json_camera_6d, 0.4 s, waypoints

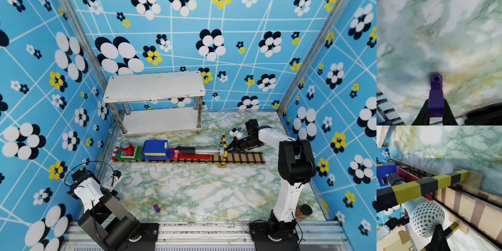R 211 139 941, -76 41 51, 65 49 58, 0. L -358 348 806, 8 54 84, 95 23 -23, 18. Camera 894, -1 -64 -77
{"right": {"position": [0.211, 0.139, 0.941], "rotation": [0.017, -0.771, 0.637, 0.653, 0.491, 0.577], "gripper": 0.000}, "left": {"position": [-0.358, 0.348, 0.806], "rotation": [0.316, -0.809, 0.496, 0.946, 0.228, -0.232], "gripper": 0.018}}

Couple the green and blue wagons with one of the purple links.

{"right": {"position": [0.213, 0.139, 0.942], "rotation": [0.018, -0.770, 0.638, 0.656, 0.491, 0.574], "gripper": 0.000}, "left": {"position": [-0.347, 0.272, 0.772], "rotation": [0.518, -0.746, 0.419, 0.852, 0.409, -0.325], "gripper": 0.004}}
